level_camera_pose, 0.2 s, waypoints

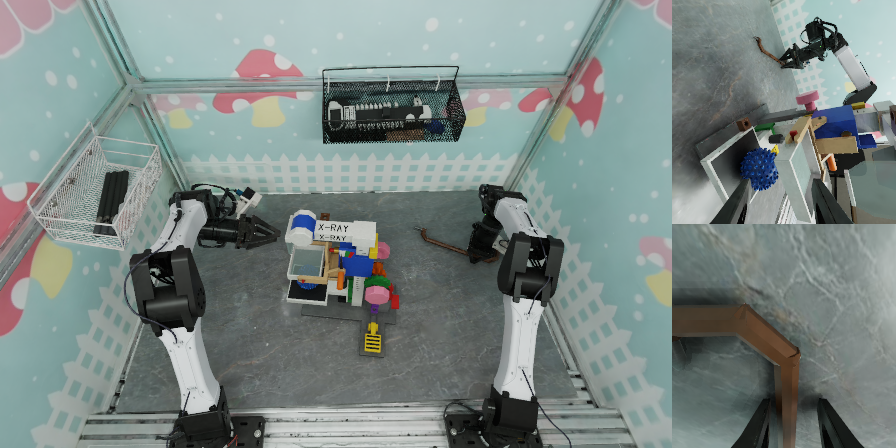R 434 878 595, -1 100 -2, -42 -3 -91, 36. L -155 683 522, 94 32 9, 33 -87 -36, 47. Camera 892, 0 77 63, 100 0 0
R609719399499600498458497409036 L461671380594532509533413464047

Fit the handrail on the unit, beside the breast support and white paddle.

R608718400498600501458500409035 L461671380594532509533413464048
